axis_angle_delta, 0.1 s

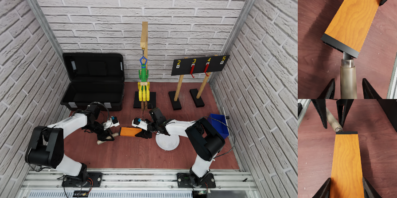R 254 20 75, 3 81 -59, 100 -6 -2, 51. L 226 178 61, -7 -56 -82, -87 -38 33, 45. Camera -140 -39 904, 62 -1 -79, 0 -100 1

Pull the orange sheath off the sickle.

right position: 0.0 -0.1 -0.2; rotation: -0.89 0.09 -0.45 0.2; gripper: 1.0
left position: 0.2 0.2 0.0; rotation: 0.90 0.07 0.44 0.6; gripper: 4.6
